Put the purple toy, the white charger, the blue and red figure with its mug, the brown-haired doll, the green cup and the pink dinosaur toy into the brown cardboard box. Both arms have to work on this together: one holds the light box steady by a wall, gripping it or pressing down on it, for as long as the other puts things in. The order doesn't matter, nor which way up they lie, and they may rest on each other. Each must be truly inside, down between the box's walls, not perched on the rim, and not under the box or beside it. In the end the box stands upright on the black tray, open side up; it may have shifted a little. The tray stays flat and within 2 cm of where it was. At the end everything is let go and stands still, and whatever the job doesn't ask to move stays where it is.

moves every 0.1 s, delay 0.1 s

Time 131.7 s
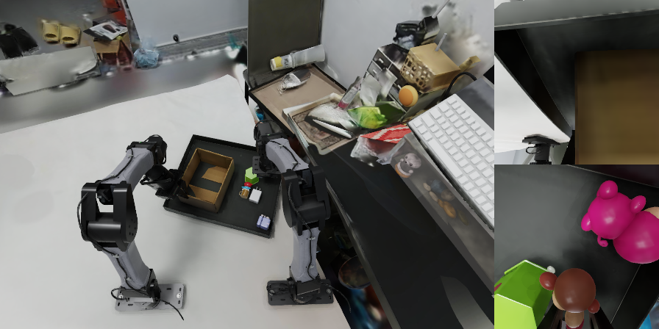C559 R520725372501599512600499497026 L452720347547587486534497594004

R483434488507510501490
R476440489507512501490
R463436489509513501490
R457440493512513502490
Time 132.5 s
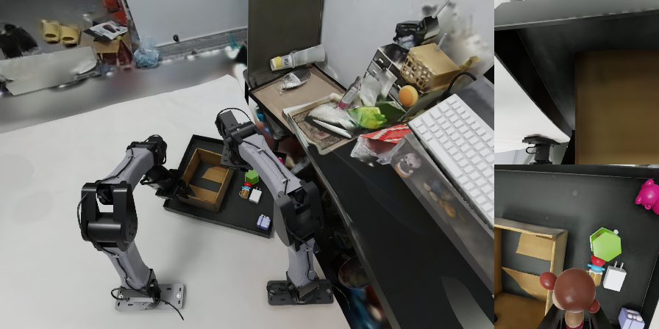C559 R494699366496597525599508485026 L452720347547587486534497594004

R477489502506512498490
R467493503506512498490
R475496502505509497490
R479503503504510497490
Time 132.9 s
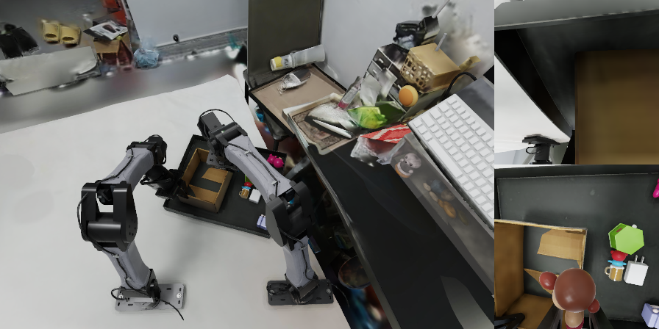C559 R483698365497596528597510479026 L452720347547587486534497594004

R482509505503511496490
R477515507503512496490
R483510506503509496490
R492516507501509495490
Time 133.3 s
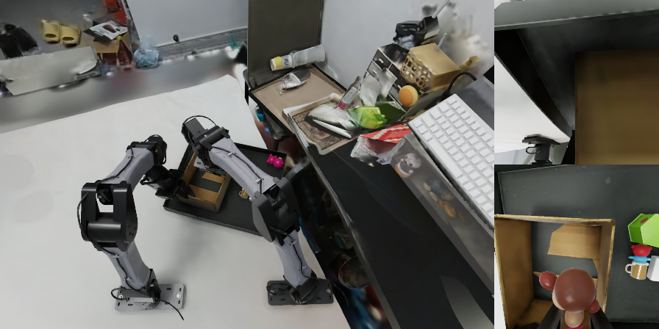C559 R474704365500596527596508473026 L452720347547587486534497594004

R501520513500510494490
R503527517498511493490
R505521514499509493490
R510521512496508492490
